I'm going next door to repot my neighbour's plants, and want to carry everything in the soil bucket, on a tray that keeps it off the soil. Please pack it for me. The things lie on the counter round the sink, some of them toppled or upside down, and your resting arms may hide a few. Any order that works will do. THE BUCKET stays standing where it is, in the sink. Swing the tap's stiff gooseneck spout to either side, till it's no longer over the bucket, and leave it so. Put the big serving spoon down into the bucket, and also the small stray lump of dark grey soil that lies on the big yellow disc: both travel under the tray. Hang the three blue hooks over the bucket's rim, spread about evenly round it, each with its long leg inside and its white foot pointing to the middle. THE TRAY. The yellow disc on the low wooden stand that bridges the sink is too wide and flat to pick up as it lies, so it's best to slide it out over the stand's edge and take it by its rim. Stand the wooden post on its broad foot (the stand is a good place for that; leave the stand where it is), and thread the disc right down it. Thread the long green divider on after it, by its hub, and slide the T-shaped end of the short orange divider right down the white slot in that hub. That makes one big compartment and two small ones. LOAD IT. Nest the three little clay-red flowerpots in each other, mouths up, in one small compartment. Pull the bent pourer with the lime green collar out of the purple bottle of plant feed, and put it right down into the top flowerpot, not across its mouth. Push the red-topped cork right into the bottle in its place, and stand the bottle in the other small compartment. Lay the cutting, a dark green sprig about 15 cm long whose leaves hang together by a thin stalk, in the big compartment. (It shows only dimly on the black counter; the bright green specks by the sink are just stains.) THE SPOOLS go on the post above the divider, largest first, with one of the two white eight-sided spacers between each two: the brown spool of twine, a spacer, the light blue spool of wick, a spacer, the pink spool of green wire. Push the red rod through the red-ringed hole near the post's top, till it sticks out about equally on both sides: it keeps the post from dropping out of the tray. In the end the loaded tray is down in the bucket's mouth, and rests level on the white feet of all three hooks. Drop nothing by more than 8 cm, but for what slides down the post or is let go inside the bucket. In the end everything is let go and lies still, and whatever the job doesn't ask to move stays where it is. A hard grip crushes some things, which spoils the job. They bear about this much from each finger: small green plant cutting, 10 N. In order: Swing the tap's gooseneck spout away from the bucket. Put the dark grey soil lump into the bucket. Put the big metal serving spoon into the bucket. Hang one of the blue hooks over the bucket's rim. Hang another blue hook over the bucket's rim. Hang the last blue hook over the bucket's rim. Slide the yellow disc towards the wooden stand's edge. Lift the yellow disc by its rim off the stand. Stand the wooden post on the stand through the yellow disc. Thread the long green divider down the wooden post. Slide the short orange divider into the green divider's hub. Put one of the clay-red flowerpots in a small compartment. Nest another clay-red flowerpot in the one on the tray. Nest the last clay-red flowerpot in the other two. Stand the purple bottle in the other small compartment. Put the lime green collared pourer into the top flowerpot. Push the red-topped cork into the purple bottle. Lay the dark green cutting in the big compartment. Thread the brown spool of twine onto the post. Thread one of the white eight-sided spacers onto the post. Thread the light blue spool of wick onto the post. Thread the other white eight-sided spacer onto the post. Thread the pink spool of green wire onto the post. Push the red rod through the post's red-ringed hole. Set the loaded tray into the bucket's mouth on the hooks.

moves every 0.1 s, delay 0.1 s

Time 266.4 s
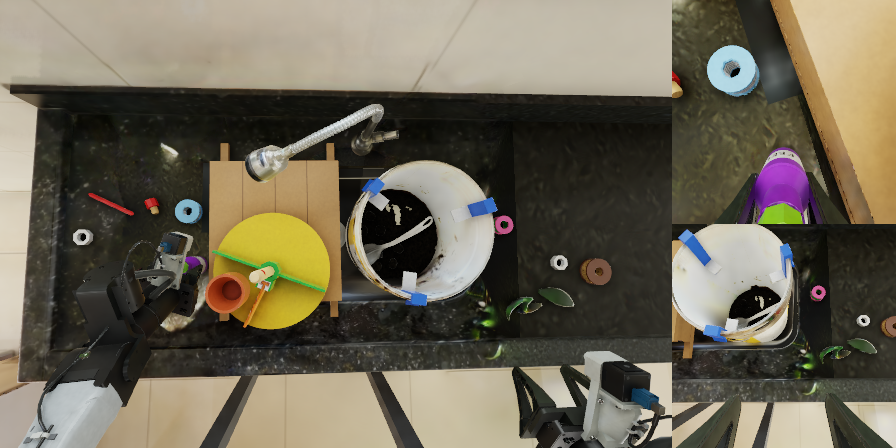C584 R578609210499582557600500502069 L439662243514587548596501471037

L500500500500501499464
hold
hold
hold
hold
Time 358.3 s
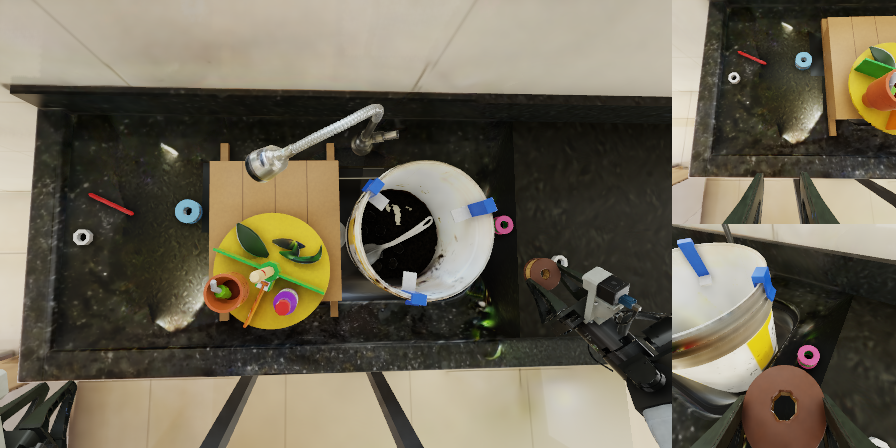C584 R603641241456551574587503550057 L420609208498583556600500502030

R458479492500493499490
R456478492500493499490
R457478491500493499490
R456479490500493500490
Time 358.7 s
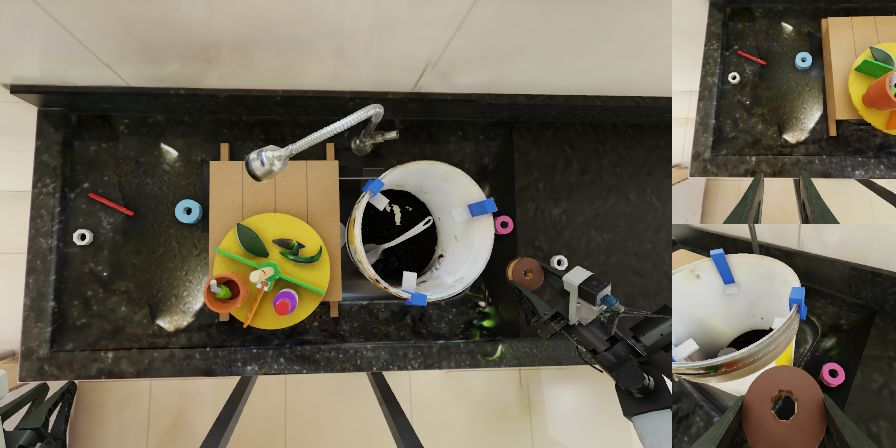C584 R589636241449551570582502558057 L420609208498583556600500502030

R455479491500493500490
R455479490500493501490
R456480490499493501490
R457480489499493501490
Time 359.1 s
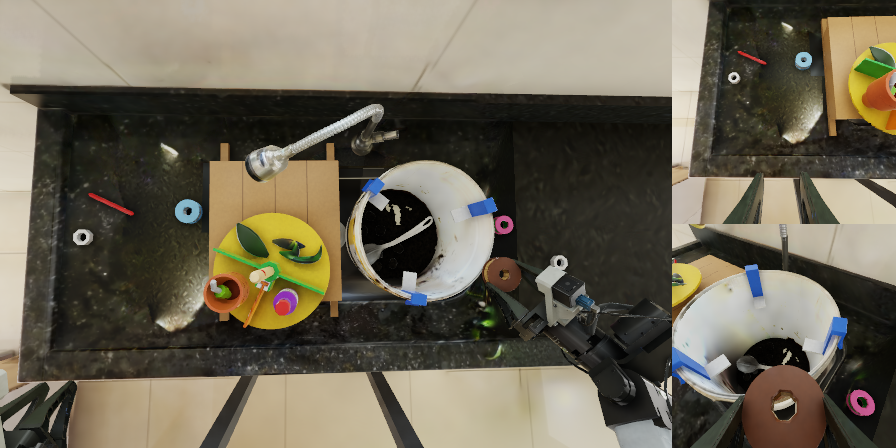C584 R575631242443551564576502565057 L420609208498583556600500502030

R457480490500493500490
R457481489500494500490
R451473492501492500490
R446465495502491500490
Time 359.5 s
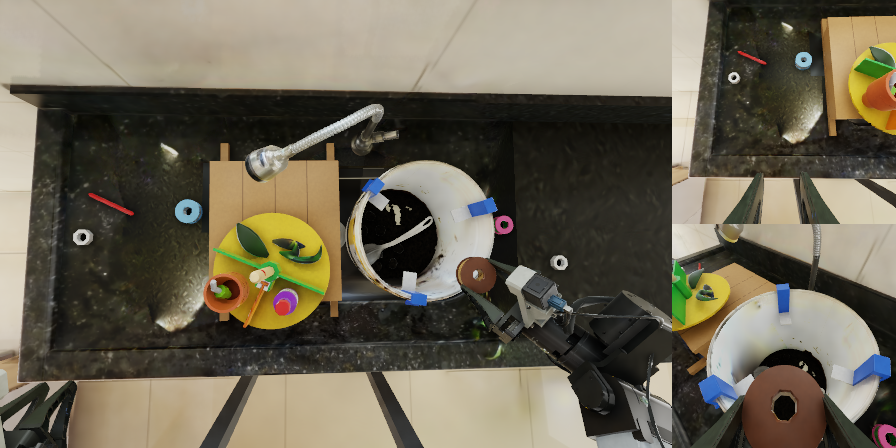C584 R560625242437551559569501573057 L420609208498583556600500502030

R448466495502492500490
R456466497503493499490
R462468497503495499490
R476475498503497499490
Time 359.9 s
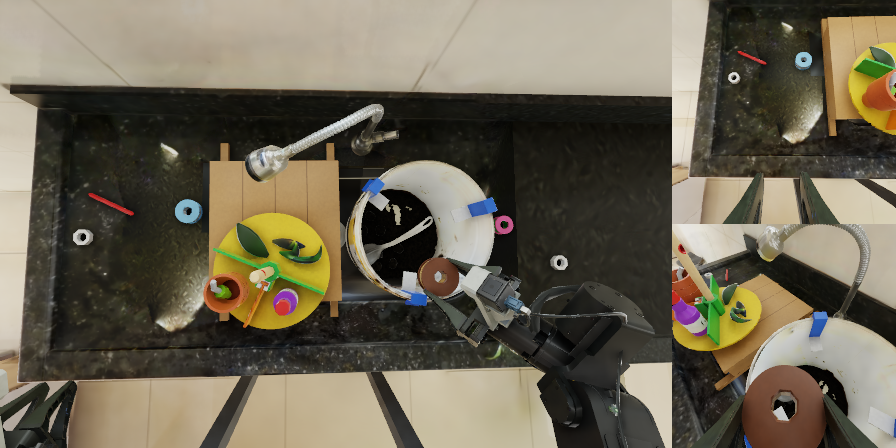C584 R542618241431551551560502580057 L420609208498583556600500502030

R476475497503497500490
R472473497503496500490
R463469495503494500490
R474472496504496500490
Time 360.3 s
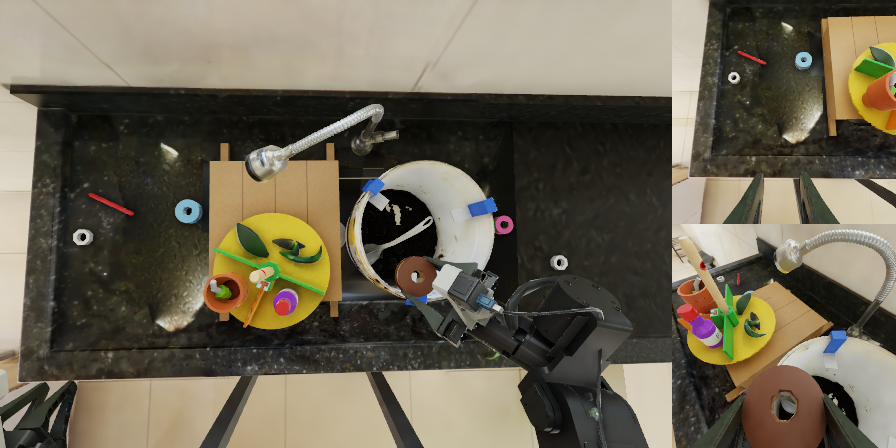C584 R532615242428552546555503584057 L420609208498583556600500502030

R474475497503496500490
R470478498502496500490
R463479498501494500490
R462479497500494500490
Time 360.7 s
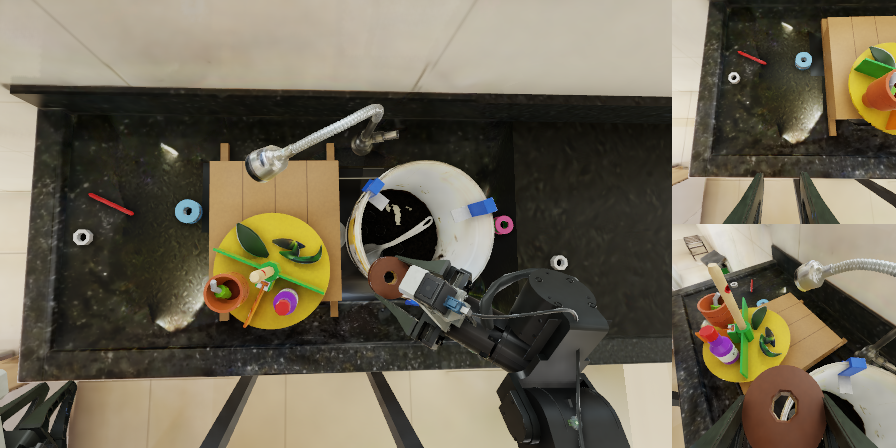C584 R521609241424551541548501587057 L420609208498583556600500502030

R464481498500494500490
R463481499500494500490
R476487499500497499490
R476486499500497499490
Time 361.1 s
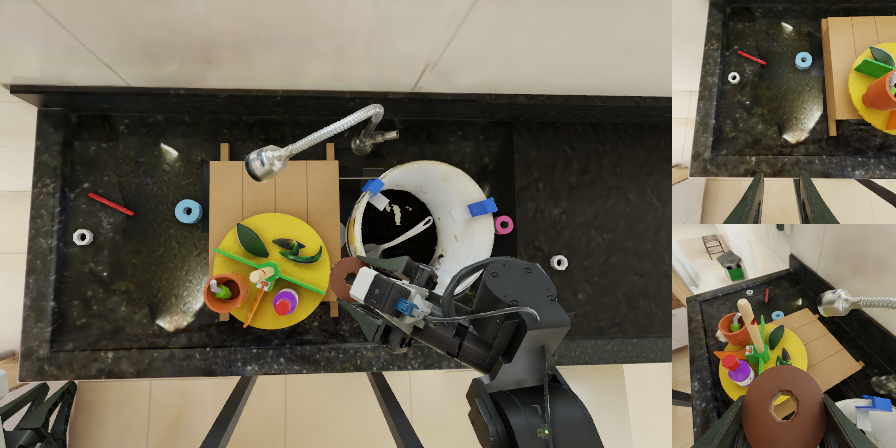C584 R508604241421551535541501591057 L420609208498583556600500502030

R472485499500496499490
R464481499501494500490
R475486499501496500490
R476486499500496500490
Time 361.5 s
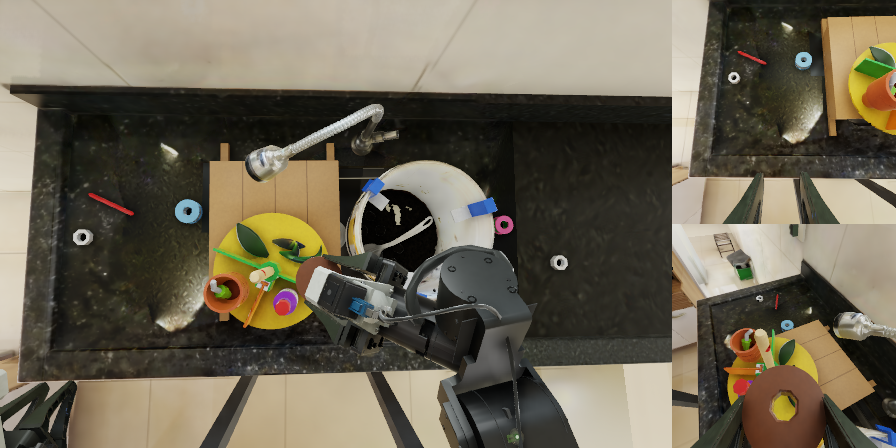C584 R497600241419551529535501594057 L420609208498583556600500502030

R474485499500496500490
R468483499500495500490
R474485498500496500490
R480488499501497500490
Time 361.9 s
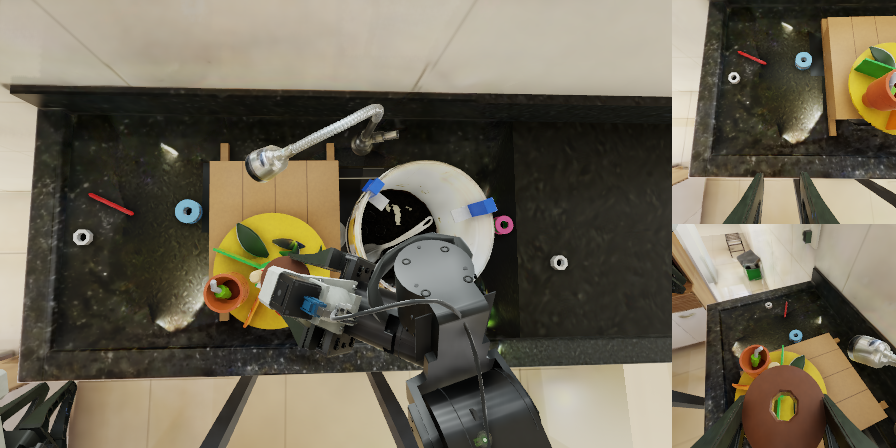C584 R487596241418552524529502596057 L420609208498583556600500502030

R484492499502497500490
R485494499502497500490
R487495498
R490495499501498500490
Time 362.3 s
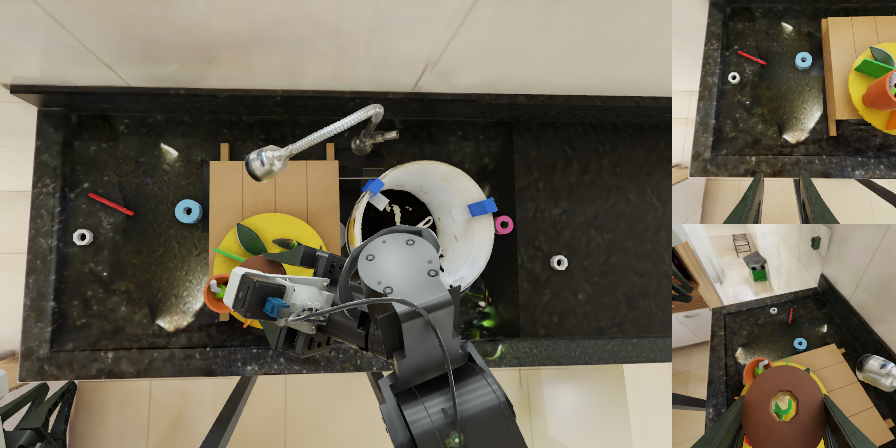C584 R482595242417551521525501597057 L420609208498583556600500502030

R494494499
R497498500
R499502500502500501490
R499504501
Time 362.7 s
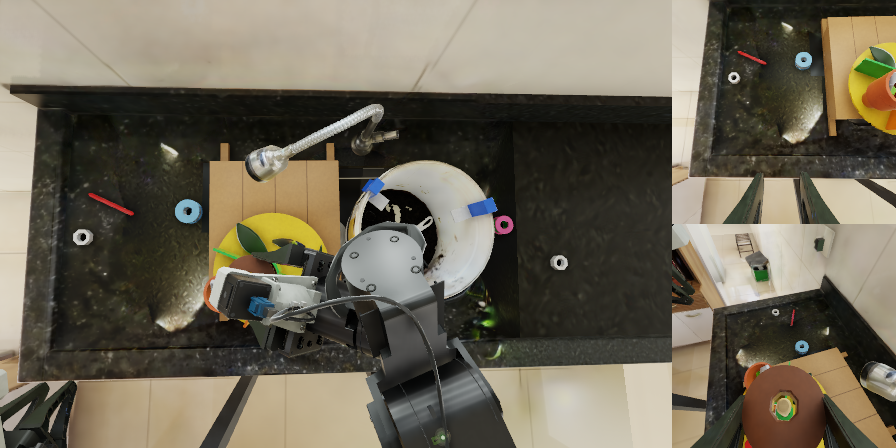C584 R480594242416550521524499597057 L420609208498583556600500502030

R500509500
R501512497
R501511496
R501510496
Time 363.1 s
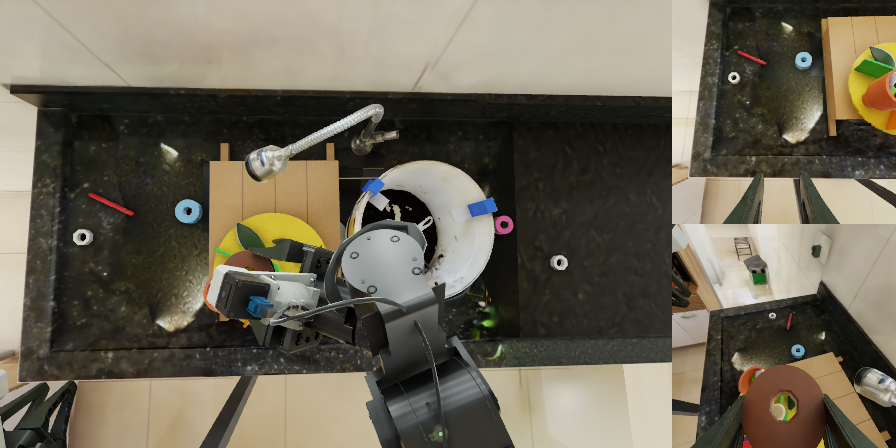C584 R480594243416549522524498597057 L420609208498583556600500502030

R501510496
R502510496
R502509496
R501505497
R501501498
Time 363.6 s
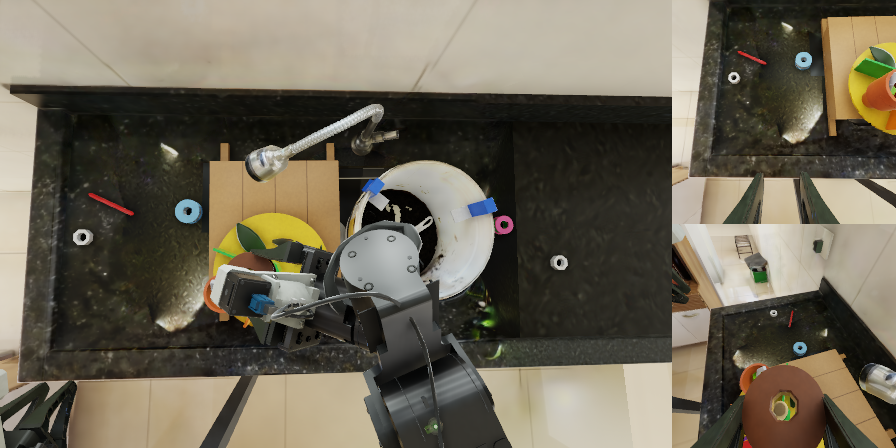C584 R480596243416550521524499597057 L420609208498583556600500502030

hold
hold
R500496499
R500496499
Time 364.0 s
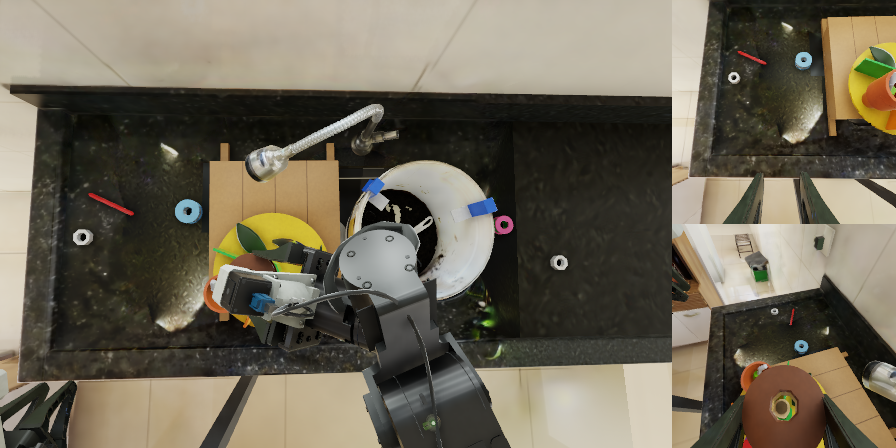C584 R480597242416550521524500597057 L420609208498583556600500502030

R500496500
R501496500
R501496500
R501496500
R501497500
R501496500
R500497500
R501497500
R501497500
R500497500
R500497500
R500498500
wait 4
R500503500
R500506499499501498490
R500510498498501497490
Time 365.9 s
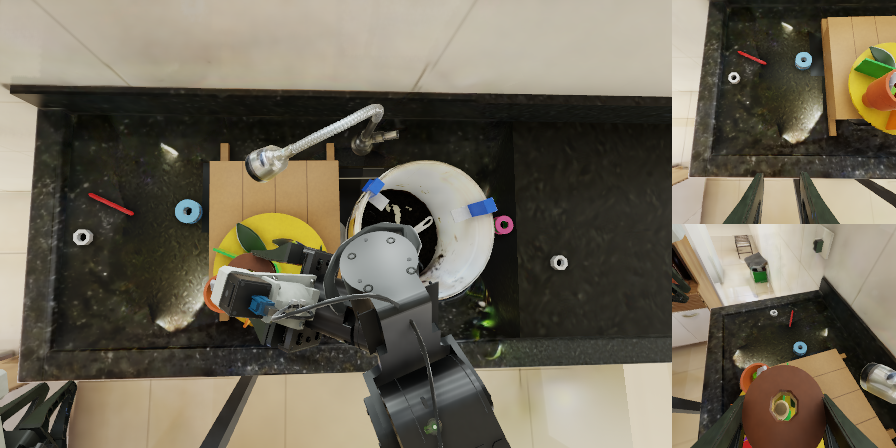C584 R480596243416550522525498597057 L420609208498583556600500502030

R500514497497501496490
R499517496497500497490
R499519496497500498490
R499519497
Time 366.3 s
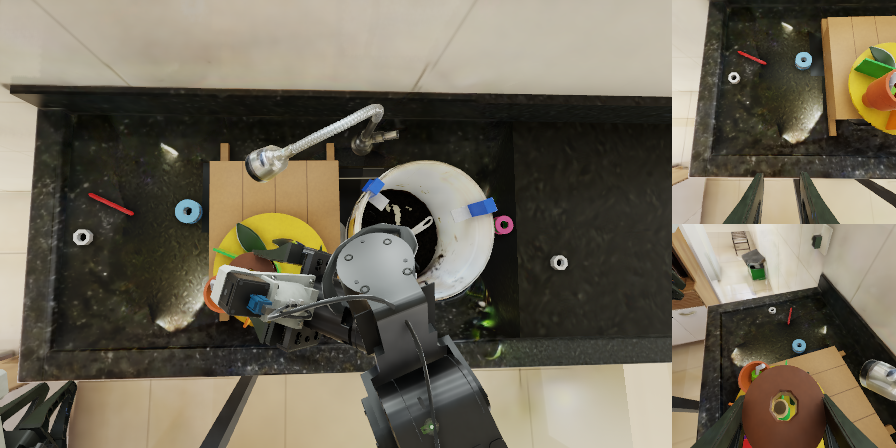C584 R480599242417552522526499597057 L420609208498583556600500502030

R500516498
R499513498
R500513498499499499490
R500514498
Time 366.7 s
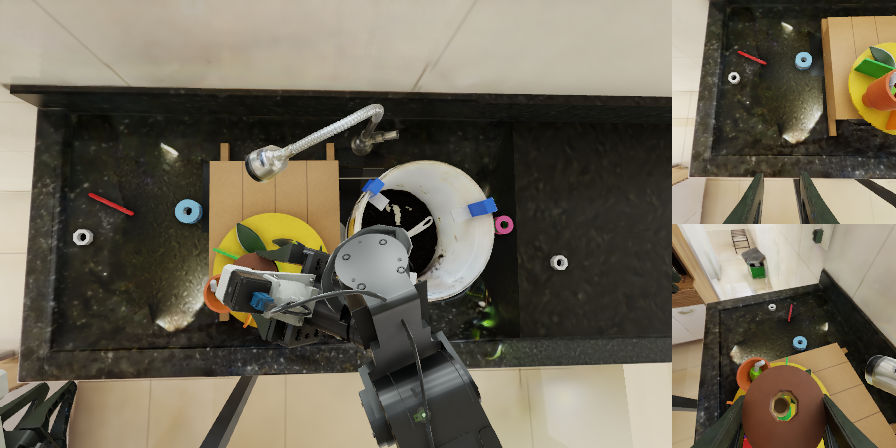C584 R480601242418552522526499597057 L420609208498583556600500502030

R500514498
R501514498498499498490
R501514498497499498490
R501513498497499498490
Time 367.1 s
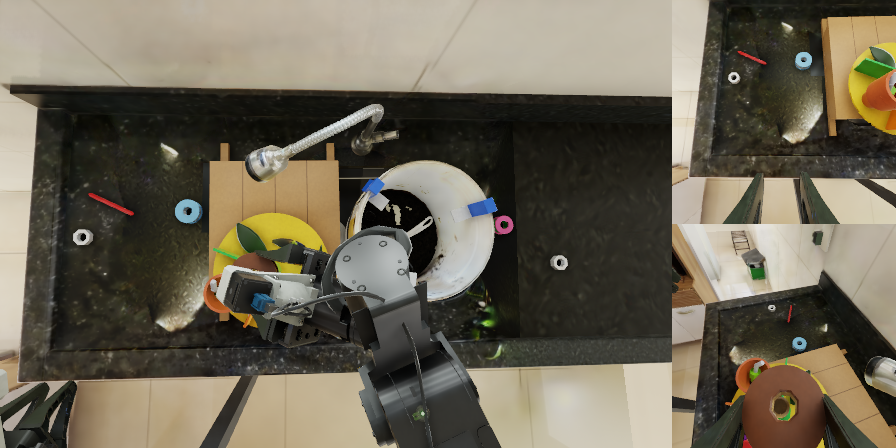C584 R480601242417551523525498597057 L420609208498583556600500502030

R501513498498499498490
R500513498498499498490
R501513498497499498490
R500511499
R500509501
R500508501
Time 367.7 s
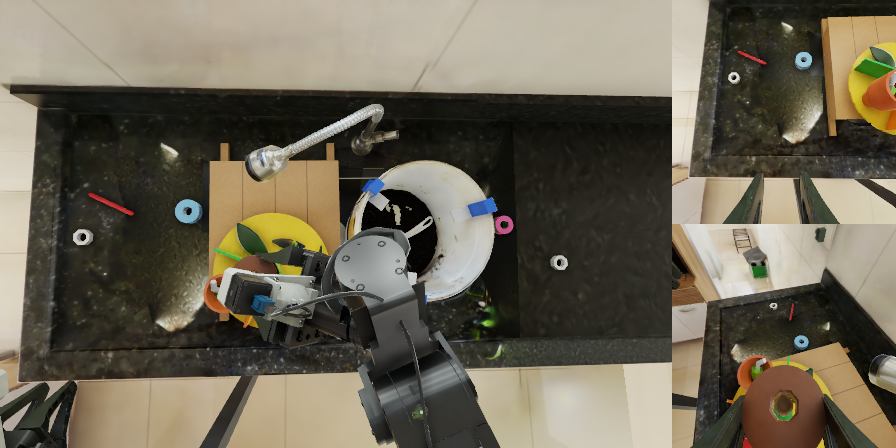C584 R480602242417552522524498597057 L420609208498583556600500502030

R500508501
R500508501
R500507501
R501505502
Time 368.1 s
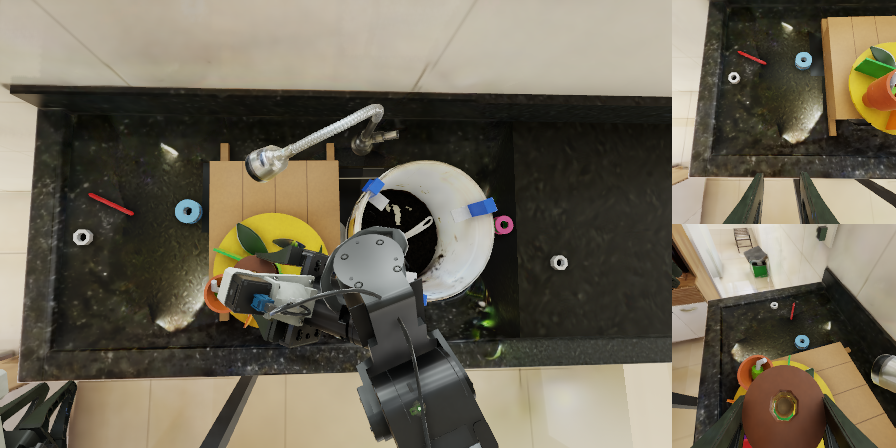C584 R480604242418553520524500597057 L420609208498583556600500502030

hold
R501497501
R500497500
R500497500
R501497501
R501497501
R500497500
R500497500
R500497500
R500497500
R500497500
R500497500
R500497500501501500514
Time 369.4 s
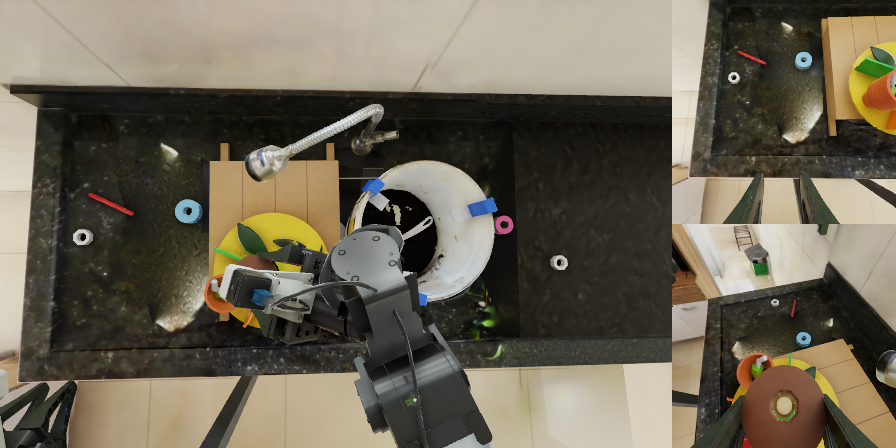C584 R480605242418553520524501597057 L420609208498583556600500502030

R500497501501501500512
R501497500501501500510
R500496499
R499496498
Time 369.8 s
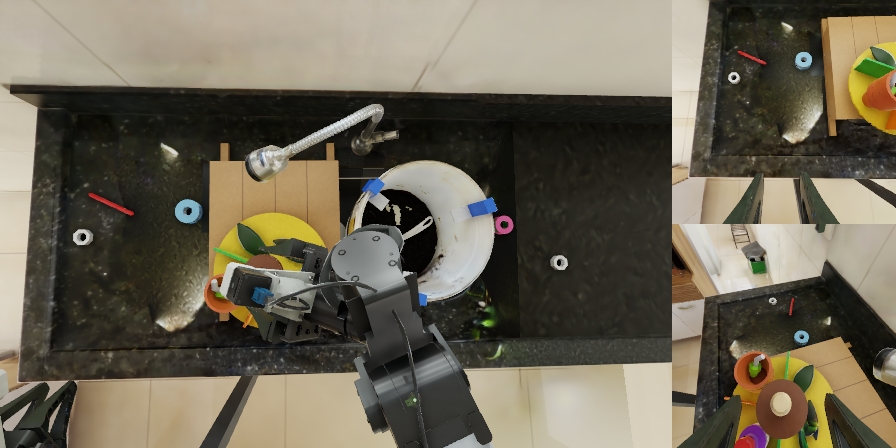C584 R480606242419554521525500597068 L420609208498583556600500502030

R499496498
R499496498
R499496499
R499497499
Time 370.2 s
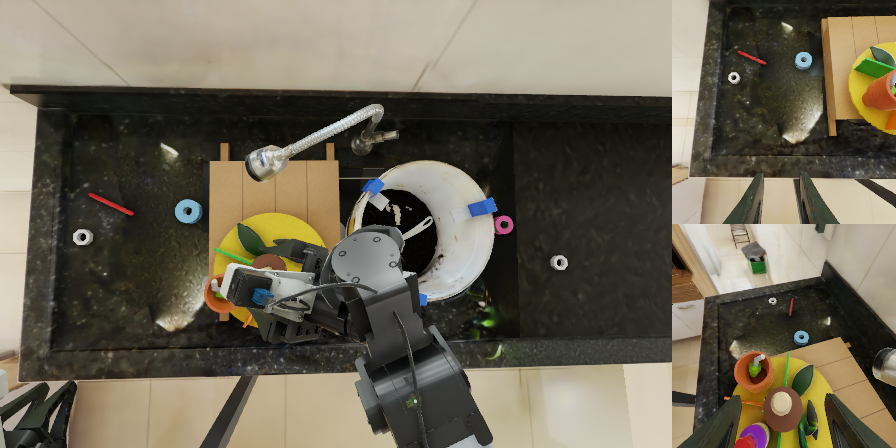C584 R480605242419554522525499597068 L420609208498583556600500502030

R499498499
hold
hold
R509495498 L496512508501497500518
R518492496499499501500 L493525516502493500518
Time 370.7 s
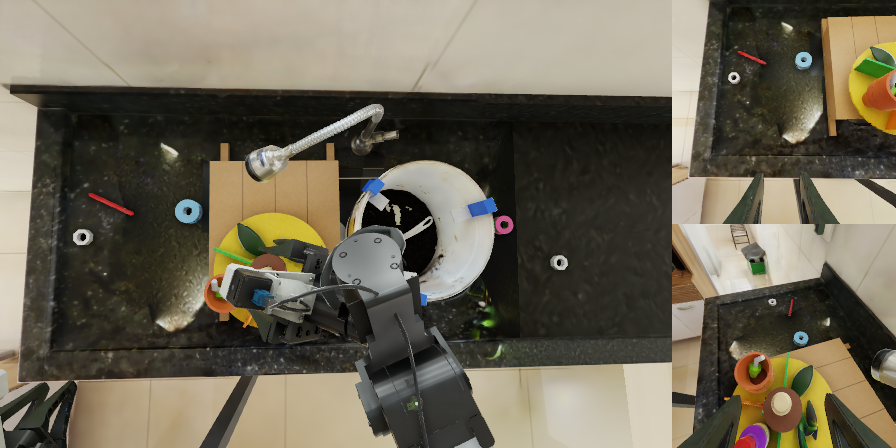C584 R480605242418554522525499597068 L419608209498581558600501503039

R525489494 L491539518500489498508
R522491498 L495536509496491497500
R525495496499503499500 L491533511497489498500
R531500494497507498500 L486531517500487500500
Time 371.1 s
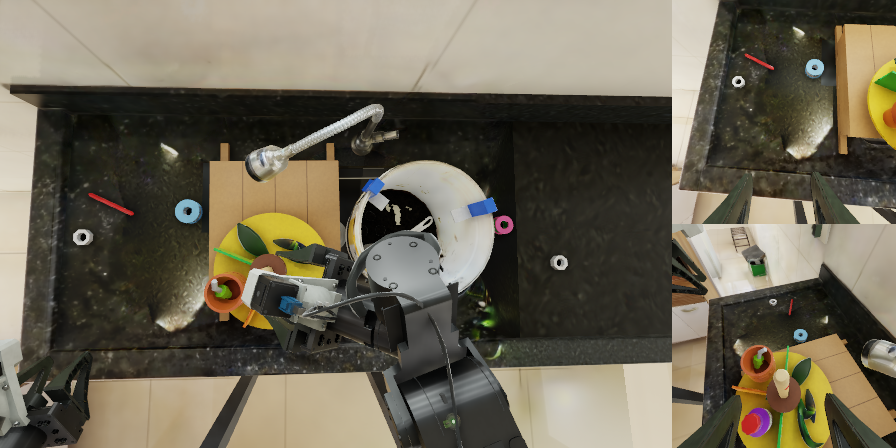C584 R487601240418553522527501596068 L416617215493580560599500511047

R536502493497510497500 L485535517500486500500
R539502495497514496500 L484540515498484499500
R539505495496516495500 L483538517499484500500
R539507496496517495500 L483537516499484500500
